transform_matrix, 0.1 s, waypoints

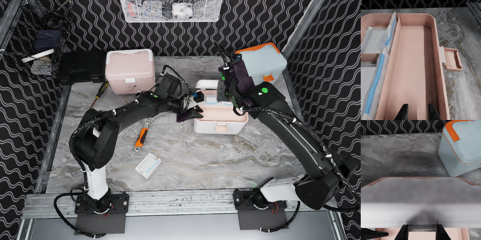R 349 -171 277, 71 -4 -70, -5 -100 0, 31. L 318 -79 141, -5 -86 -51, -100 6 -1, 25. Camera -99 17 897, 46 -2 -89, -3 -100 1
right matrix: 0.701 -0.055 0.711 0.349 -0.037 -0.998 -0.040 -0.171 0.712 0.002 -0.702 0.277; gripper: 0.031
left matrix: -0.037 -0.998 -0.052 0.318 -0.508 0.064 -0.859 -0.079 0.860 -0.006 -0.510 0.141; gripper: 0.025

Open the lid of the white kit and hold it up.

right matrix: 0.701 -0.047 0.712 0.354 -0.031 -0.999 -0.036 -0.171 0.712 0.003 -0.702 0.281; gripper: 0.027
left matrix: -0.027 -0.999 -0.045 0.320 -0.534 0.052 -0.844 -0.079 0.845 0.001 -0.534 0.118; gripper: 0.024
